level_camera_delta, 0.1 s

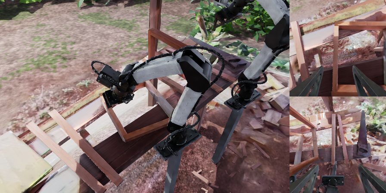R 397 502 1064, -27 89 37, 80 0 60, 94. L -134 698 694, -28 86 42, 87 5 49, 70. Camera 814, 0 69 72, 100 0 0

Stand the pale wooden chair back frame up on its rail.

R500500500 L502522487495501497499
